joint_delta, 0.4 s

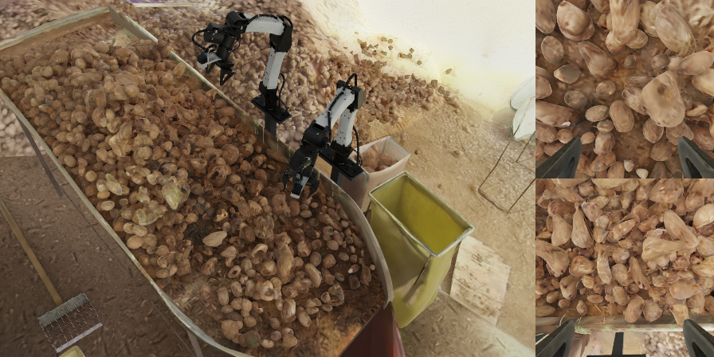R joints -13 76 98 -83 -6 -10, 275 -276 312, 48 -1 -87, -2 -100 0, 94. L joints 13 89 74 -54 1 -20, 347 304 156, 37 6 -93, 50 -85 14, 88. Camera 1114 997 1516, -42 -47 -78, -75 66 0

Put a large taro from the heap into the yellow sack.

L440463427609507506501
